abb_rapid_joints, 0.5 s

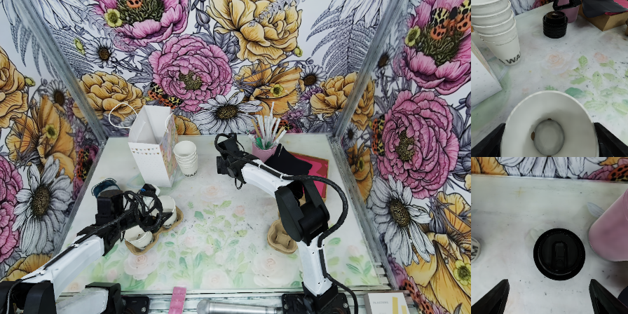R joints 32 118 90 -21 18 21, 489 -60 120, 70 6 -72, 8 -100 -1, 84. L joints -3 64 24 1 33 23, 293 193 122, 61 -59 -52, -69 -72 1, 88. Camera -135 -59 896, 64 -1 -77, -2 -100 0
T_ROB_R: MoveAbsJ [32.1,118.4,89.7,-20.7,18.5,20.6], vmax, fine, tool0;
T_ROB_R: g_MoveTo 84.2;
T_ROB_L: MoveAbsJ [-3.4,63.7,24.2,0.8,33.3,23.4], vmax, fine, tool0;
T_ROB_L: g_MoveTo 88.0;

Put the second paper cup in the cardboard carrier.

T_ROB_R: MoveAbsJ [30.8,122.0,95.3,-22.9,19.8,22.7], vmax, fine, tool0;
T_ROB_R: g_MoveTo 83.9;
T_ROB_L: g_MoveTo 84.9;
